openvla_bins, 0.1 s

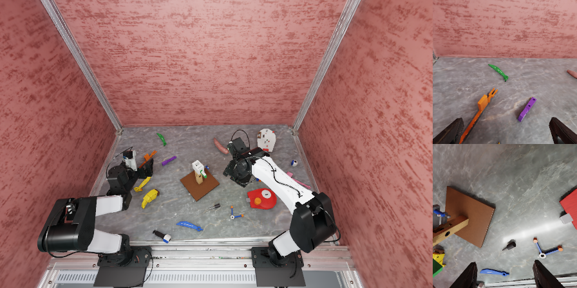R 71 152 817, -22 44 87, 85 53 -5, 54. L -358 81 900, 13 -59 80, 99 3 -14, 90. Camera 889, 0 -64 -77

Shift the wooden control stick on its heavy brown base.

121 125 127 133 122 117 154 128 128 128 128 128 128 255
